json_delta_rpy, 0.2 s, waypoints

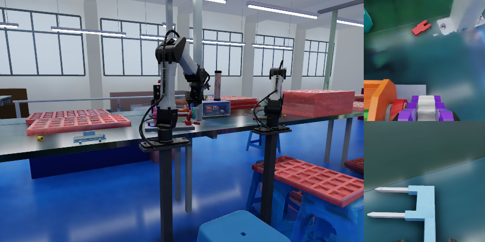R 425 -715 14, 78 -33 -52, -35 -93 6, 36. L 306 19 134, 69 -18 -70, -27 -96 -1, 35. Camera -882 649 288, 89 -42 -18, -43 -90 0

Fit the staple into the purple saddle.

{"right": {"position": {"x": 2.9, "y": -5.4, "z": -1.9}, "rotation": {"roll": 0.3, "pitch": 0.5, "yaw": -1.9}, "grip": 0.39}, "left": {"position": {"x": -4.2, "y": 2.2, "z": -5.7}, "rotation": {"roll": 1.3, "pitch": 1.5, "yaw": -0.6}, "grip": 0.00}}
